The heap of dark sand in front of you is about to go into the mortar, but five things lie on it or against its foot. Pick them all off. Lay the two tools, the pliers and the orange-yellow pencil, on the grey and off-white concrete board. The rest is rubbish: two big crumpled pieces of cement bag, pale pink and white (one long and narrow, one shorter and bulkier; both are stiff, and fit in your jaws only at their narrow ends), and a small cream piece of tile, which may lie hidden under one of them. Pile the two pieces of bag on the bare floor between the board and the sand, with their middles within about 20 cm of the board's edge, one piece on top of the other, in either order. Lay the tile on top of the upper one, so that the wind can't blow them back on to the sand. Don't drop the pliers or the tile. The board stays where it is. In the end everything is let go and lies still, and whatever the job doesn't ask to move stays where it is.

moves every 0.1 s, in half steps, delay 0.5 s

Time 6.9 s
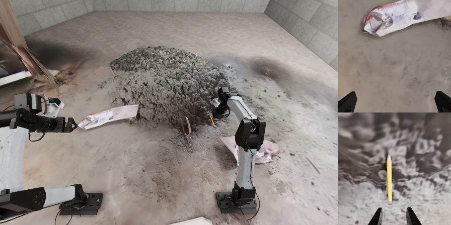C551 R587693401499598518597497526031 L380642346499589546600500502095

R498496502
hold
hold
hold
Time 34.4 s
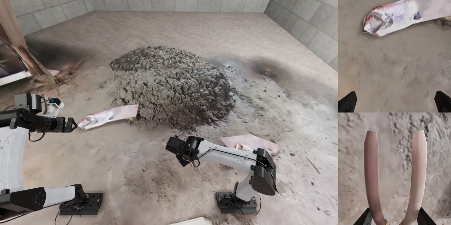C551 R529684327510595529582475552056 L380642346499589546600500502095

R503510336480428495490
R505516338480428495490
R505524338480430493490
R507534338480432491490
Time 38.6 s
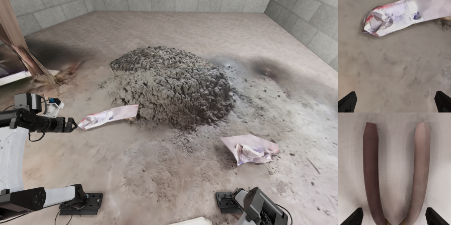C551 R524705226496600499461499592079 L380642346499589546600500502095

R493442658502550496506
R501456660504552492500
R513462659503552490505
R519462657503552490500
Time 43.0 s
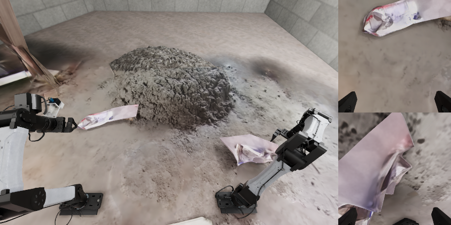C551 R664683341487599489562499422094 L380642346499589546600500502095

R496498496
R496498496
R496498496
R496500496
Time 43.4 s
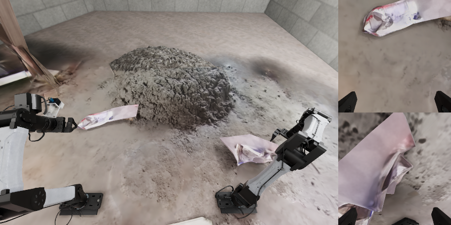C551 R664683341487598489563499422094 L380642346499589546600500502095

R496500496
R521516519504500494500 L510502535521524513500
R548530545511498487500 L520506569543548528500
R574544568517498479500 L533522584552568539500
R595550589524498471500 L541524590556578547500
R605548598528498463500 L543524594559580551500
R609544602532498462500 L545526595561580555500
R588548581528498465500 L545522593563578560500
R573552564524500471500 L547516593567576562500
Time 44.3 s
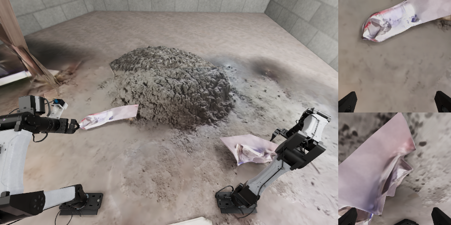C551 R665684342487598488563499422094 L380644349499587550600504495095

R552556545517500477500 L549512593571572566500
R538562532513500483500 L551512591574570568500
R529564524509500486500 L553512591576564570500
R523560519507500488500 L553514591578560570500
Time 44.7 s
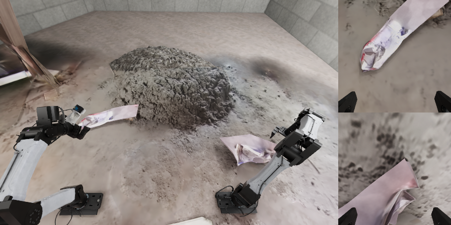C551 R674693351493600494563500423094 L387656358504576565588528462095

R507536518507500490500 L551522585576556572500
R489518517506500492500 L552524577578552572500
R479504519507500490500 L545532565565542562500
R473492517509500488500 L539538554553534549500
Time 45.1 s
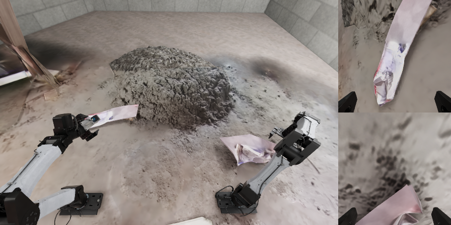C551 R678702355498600498564500423094 L394668370512559580552564444095

R475476519515500483500 L528532540536522530500
R473472519517502481500 L521534527521514517500
R469474518517502479500 L515510515514508509500
R467476518519502479500 L512494509512506505500
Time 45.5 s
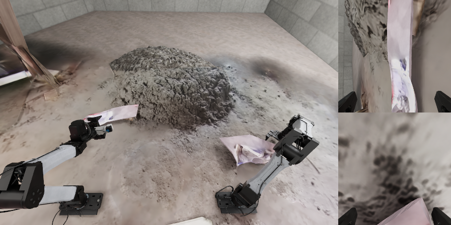C551 R675709354495600495564500423094 L401683380520545587512587452095

R459478516519502479500 L508484506510504501500
R455478516519502481500 L506488504508504500500
R447480513519502481500 L506492502506502500500
R441482513519502481500 L506494502
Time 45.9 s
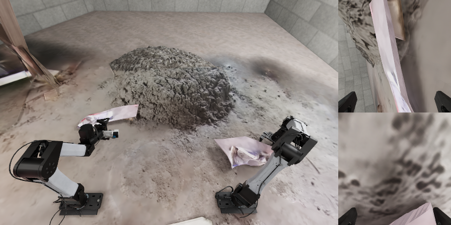C551 R665710352493599492566499425094 L405694385523540589493592461095

R437486511519502483500 L506496500
R435486510519502483500 L504502498
R435488508519504485500 L502504498
R432490506519504485500 L502508496
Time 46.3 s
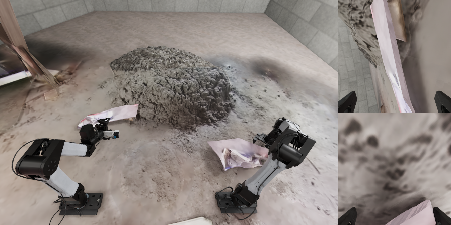C551 R654709349493599492568499426094 L405694386523538590491593463095

R432494504517504487500 L500508496
R432498502515504489500 L500506496
R463498512517506489500
R491498522519508489500
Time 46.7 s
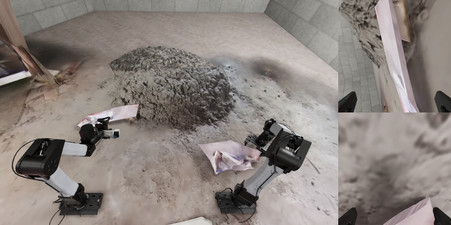C551 R637709345495600492570498429094 L406692387524535591491594466095

R514496529521510489500
R518496531519508489500
R516494529519506491500
R516494529519506491500
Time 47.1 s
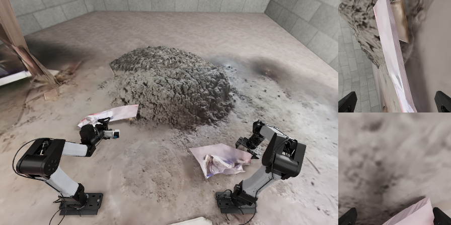C551 R624708341495599490572497431094 L406693386524536590491593466095

R517496527519504491500
R515496525514504493500
R511500519510502495500
R507500512506500496500
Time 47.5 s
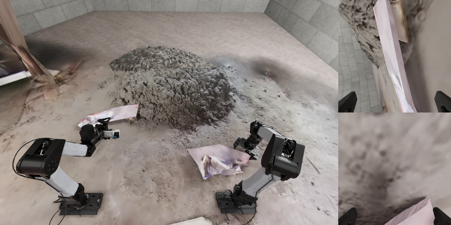C551 R620709341496599490571496430094 L406693386524536590491593466095

R504500506
hold
hold
hold
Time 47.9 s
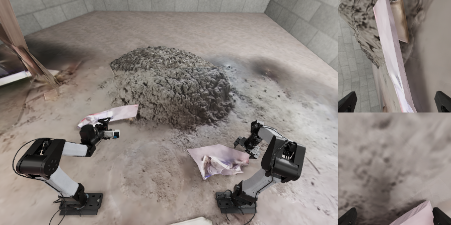C551 R622708343499600496570498428094 L406693386524536590491593466095

hold
R482498491 L501512514
R467496484500500500500 L504524528
R451496477 L508530540
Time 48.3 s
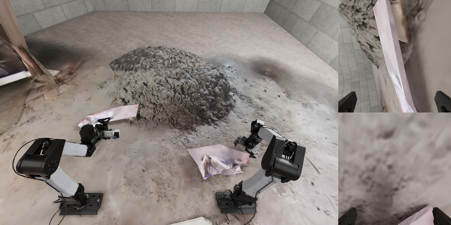C551 R622708345500600499570500428094 L406693386524536590491593466095

R441498479 L509516553
R433500474 L511496553510498499500
R427502472 L510502545
R415504471 L508506538
R407504473498502500500 L506508538
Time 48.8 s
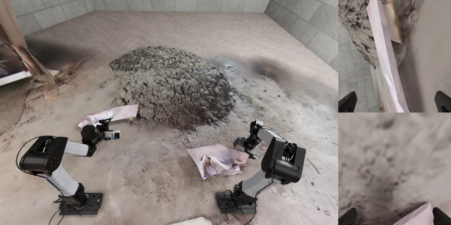C551 R620708343500600499570499428094 L406698387524539589491592462095

R399504472 L506514536496496500500
R397504470498504502500 L506518534494496500500
R398506466496504502500 L506520532492496500500
R398506464496506502500 L506522532492496500500
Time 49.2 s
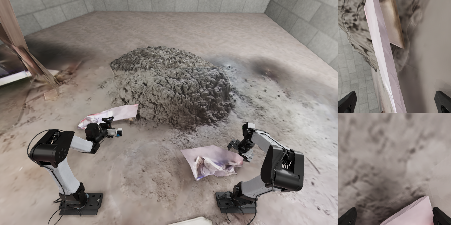C551 R608707338500600500571500430094 L408699394525536590490593466095

R398504464496508502500 L506522532492496500500
R398504460496508502500 L508522534490496499500
R398504460496510500500 L508522534490496499500
R400504458496510500500 L506522534490494499500
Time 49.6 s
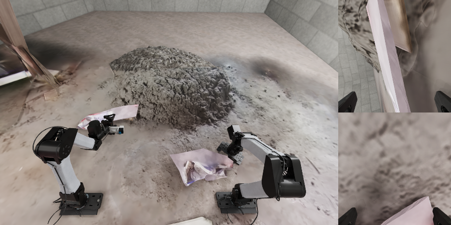C551 R592707334501600500575500433094 L409699399526534591490594468094

R400504458496510500500 L506520532492494500500
R400504460496512500500 L506516534492496498500
R398504464496512500500 L505514524492496498500
R396502464496512500500 L501512514492496498500
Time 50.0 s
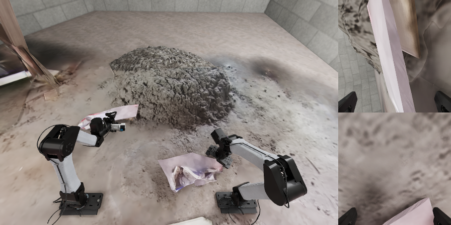C551 R577708330501600500577500436094 L411699404526533591490594468094

R394502464498512500500 L500512506494496500500
R394502460498510500500 L500510506494496500500
R396502458498510498500 L500508506494496500500
R398502456498512498500 L502508506494496500500
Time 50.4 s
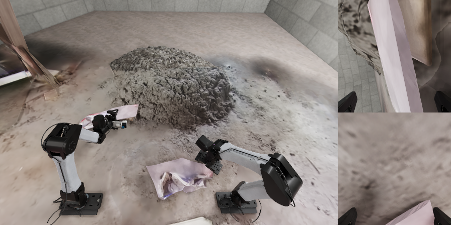C551 R561708322501600500578499438094 L412699409526533591490594468094

R400500456498512500500 L500508506494496500500
R404498455498512500500 L500508506494496500500
R438500469498510498500 L500506506494496500460
R471502482496508496500 L500506504494496498460
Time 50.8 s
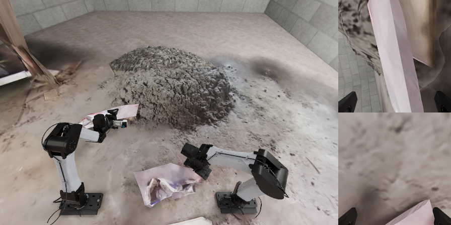C551 R542708314501600500579499438094 L412699410526534591490594468094

R498506492496508494500 L502500506496496498460
R502506494496506494500 L502490508502498498460
R502506496496504494500 L500488508504498498460
R504506496496502494500 L500500498500502500470
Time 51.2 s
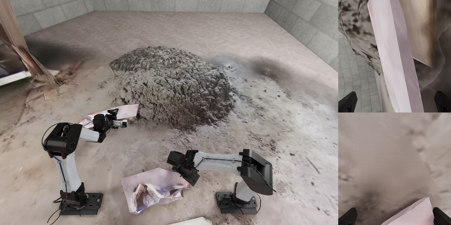C551 R525707308499600501578501437094 L412700410525534590490594467085

R502506496496500494500 L501534482488504507484
R502504498 L501546478484504507486
L501546478484504507486
L501542478486504507486
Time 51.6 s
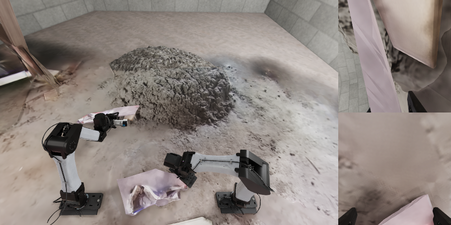C551 R523707307498600501576502435094 L412697412523532592493595468023

L501540480486504507490
L501538482486504507490
L501512478484504507490
L500490470482504507490
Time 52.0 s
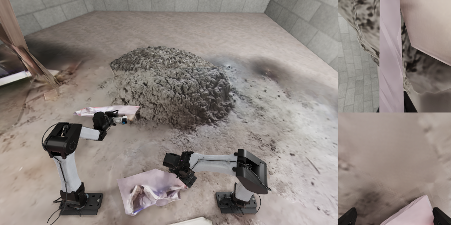C551 R523708306501600500576499435094 L412694414523528593495596472015

L496458456484504505490
L495426450490504501490
L495400454502504498490
L494378468514502493490
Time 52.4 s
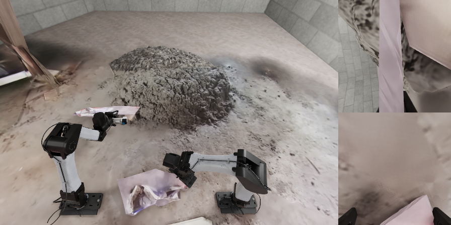C551 R523708306501600499576499435094 L412695413523529593494596471015

L497392490521502491490
L499404512525498487490
L498410528529496488490
L498410534531494486490
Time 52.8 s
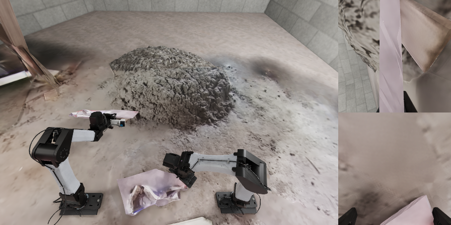C551 R523708306501600499576499435094 L410693404522543587488590458015

L498408536533494486490
L498408536533494486490
L498408534533496488490
L496410534533496488490
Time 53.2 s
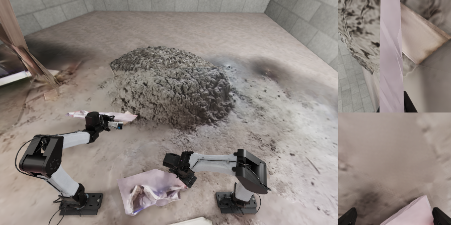C551 R523708306501600499576499435094 L410690397524549584485587454015

L496414534531496492490
L496428532528496494490
L498442528524498497490
L499460520518498499490
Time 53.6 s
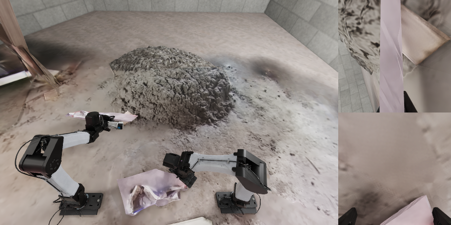C551 R523708306501600499576499435094 L411690397524549584485587453015

L499474512512498501490
L498484508508498500490
L498492504
hold
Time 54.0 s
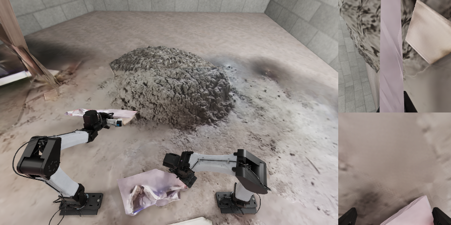C551 R523708306501600499576499435094 L410683399525542587490591459015

hold
hold
hold
hold
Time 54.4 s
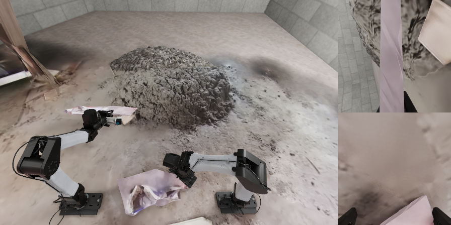C551 R523708306501600499576499435094 L410679401525537590491593464015

L502504500
hold
hold
hold
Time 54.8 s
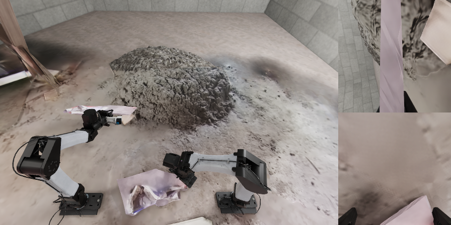C551 R523708306501600499576499435094 L410678401525536590491593466015

hold
R516472497498500496500 L516506473492496504490
R532442496496500492500 L529506448484488505490
R547410515500494496500 L559506413480486507490
R556388537506488502500 L580514386474486507490
R574396572512476505500 L585532376471486508490
R589416595516466503500 L579542376469486510490
R604440608518456495500 L571546378473484511490
R608448612519450491500 L567544379477484513490
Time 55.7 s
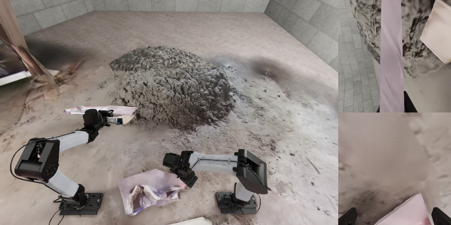C551 R525706306504600498576496435094 L411677400522537590490593464015

R604446612519444487500 L567540379483484513490
R600440614521442487500 L565534381487484513490
R588440607521442487500 L560530383493484512490
R579444598519444487500 L560518387499486510490
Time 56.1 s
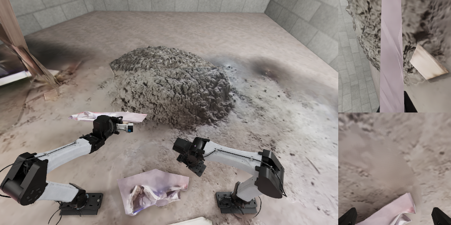C551 R535690318500600501580501440094 L433672380522543588488590459015

R549462563515456489500 L562506389506486506490
R524480531509470490500 L566502393510488505490
R509496511504480492500 L562512389514488507490
R504498506504490496500 L556518389516490507490
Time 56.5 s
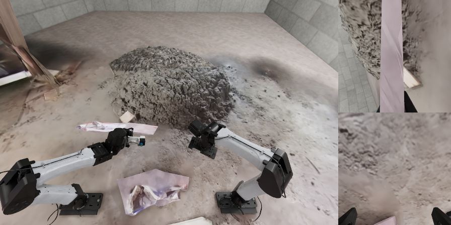C551 R551683336502600507590501457094 L452674360522549584484587454015

R502496508506494496500 L548518384520492503490
R502496508506498498500 L544514382522492499490
R502496508506498498500 L535514378526494497490
R500496506 L529514373528498496490
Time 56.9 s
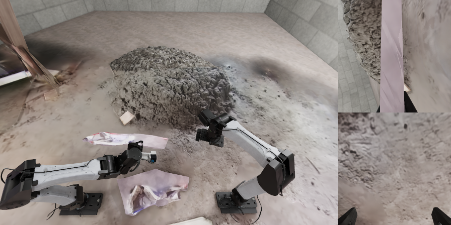C551 R559678346503599513596500472094 L466673342525547585483588456015

R498496506 L521518373530500494490
R498496504 L519518373532502492490
L525522377529502482490
L528526383523504473490
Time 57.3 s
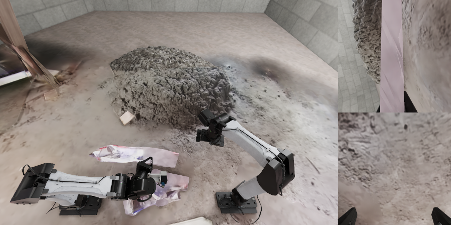C551 R559678345505599513597499477094 L481674320529541586482591463015

L512538429517500479490
L496548470511498487490
L484536503510494497490
L483524515512494503490
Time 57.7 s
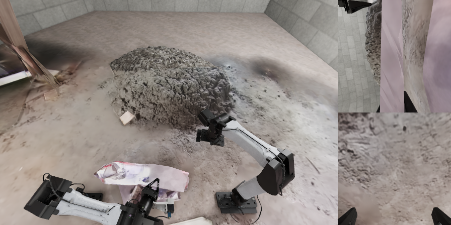C551 R560678346506599514597497477094 L492677292539530587487596473015

L481518515514496507490
L483516513516496509490
L481516515515498511490
L481518515515498511490
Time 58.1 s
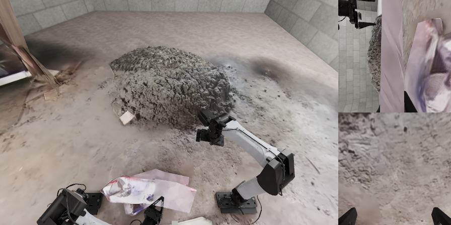C551 R560678346506599514597498477094 L497682277545523586499597475015

L483516513515498513490
L490510507511498511490
L494504506508498506490
L498498504
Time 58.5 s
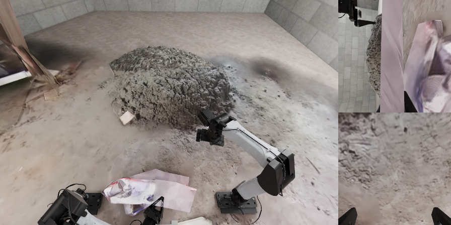C551 R560678346505599515597498477094 L497683278545522587503596474015

L502494500
L502496500
L504496498
L504498498
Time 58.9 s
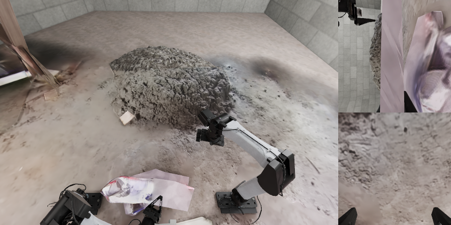C551 R560678346505599515597498477094 L495685279544519588499598480015

L504498498
hold
hold
hold
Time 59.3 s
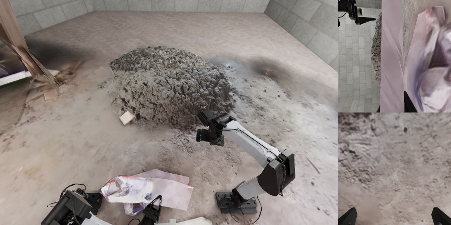C551 R560678346505599515597498477094 L494685279543518589498598481015

L506516508498496502490
L509532517500492502490
L507540516500492502490
L501540512500494502490
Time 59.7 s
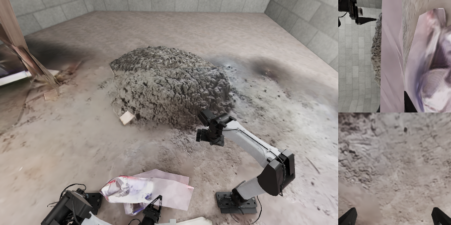C551 R560678346505599515597498477094 L494685279543518589499598481015

L496522504
L498514500496498496490
L498508502494500496536
L498502502494500498536
L498506502492500500527
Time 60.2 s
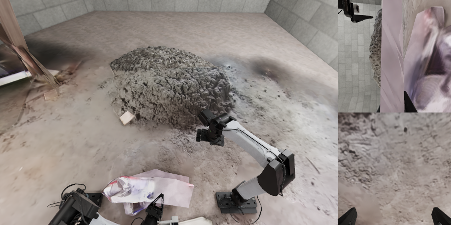C551 R560678346505599515597498477094 L496688281540517590499598482015

L496534502484500505500
L475534489491498522500
L453532477496498538500
L450526457494498532500
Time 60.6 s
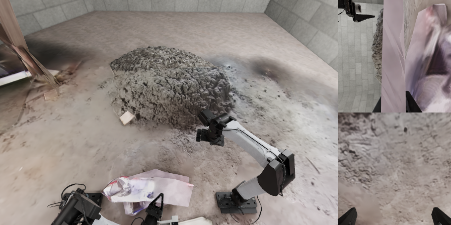C551 R560678346505599515597498477094 L496688282539515591499599484022

L445520443493498522500
L451506435480496507500
L457488438472494494500
L466436466464494498500
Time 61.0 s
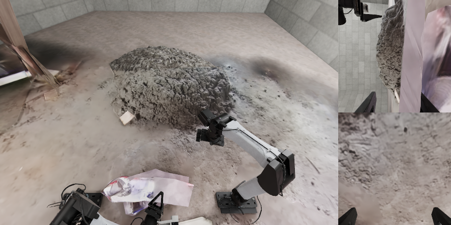C551 R560678346505599515597498477094 L496684282539511592501599487049

L471398488458496506500
L456382534451492515500
L444386569449488523500
L432434608450480527500
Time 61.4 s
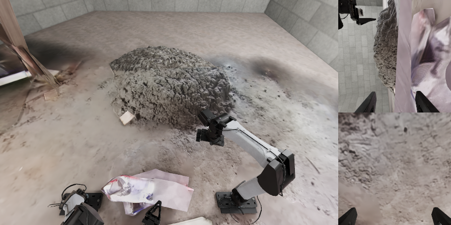C551 R560678346505599515597498477094 L493686273540516590495599485049

L423482624454476534500
L417512626454474534500
L417518620452474527500
L422512616449474517500
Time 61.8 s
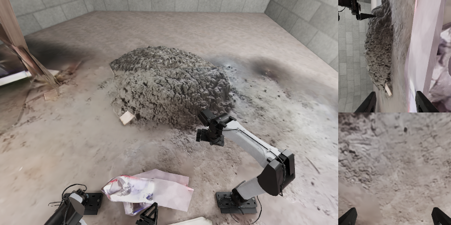C551 R560678346505599515597498477094 L489671271538533586500593464049

L426506614448472507500
L432512612448474501500
L438518611448474495500
L444522609449478489507
